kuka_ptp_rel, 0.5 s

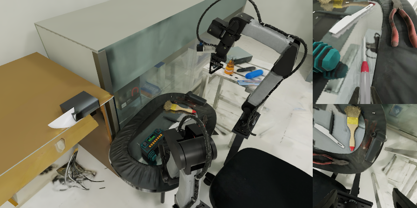R joints 2 77 91 -89 -6 -21, 247 -284 271, 26 12 -96, 40 -92 0, 72. L joints -35 97 10 50 31 19, 196 70 17, 27 -81 -52, -94 -34 3, 15. Camera -56 551 795, 46 -58 -67, -79 -61 0

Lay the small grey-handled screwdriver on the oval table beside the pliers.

L: PTP_REL {A1 -0.20, A2 -0.32, A3 -0.07, A4 -0.18, A5 -0.43, A6 -0.07}
L: GRIP(0.0)
